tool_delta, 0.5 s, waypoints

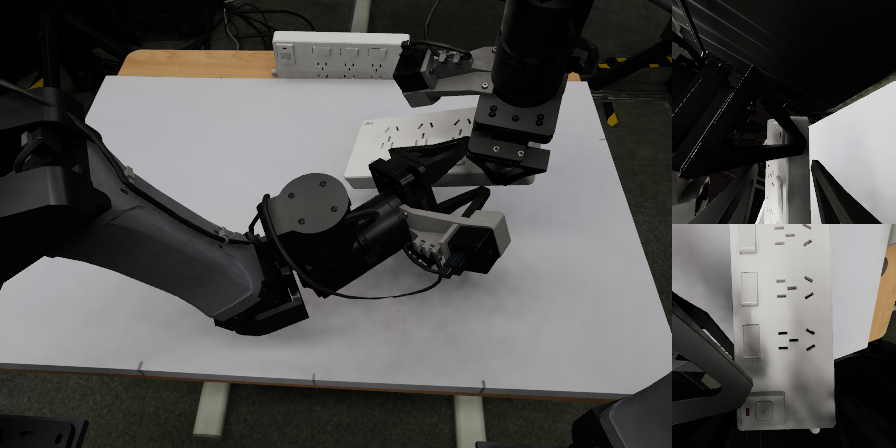R 162 375 363, 11 98 18, 33 -20 92, 88. L 122 389 331, 84 -10 53, 33 87 -36, 57. Camera 552, -3 82 57, 100 4 0

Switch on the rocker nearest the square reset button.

R500500499500500500459 L489509501495496500499
